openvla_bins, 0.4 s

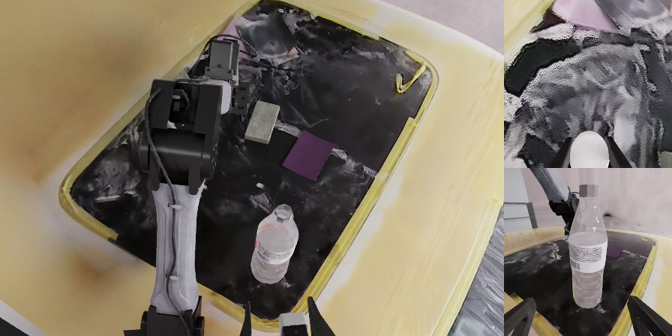R 42 210 812, -9 -83 54, 99 -4 10, 91. L -54 -156 1184, 4 -12 99, 99 12 -3, 30. Camera 886, 0 -62 -78

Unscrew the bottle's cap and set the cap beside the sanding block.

128 128 128 128 128 128 255 128 128 126 127 128 128 150
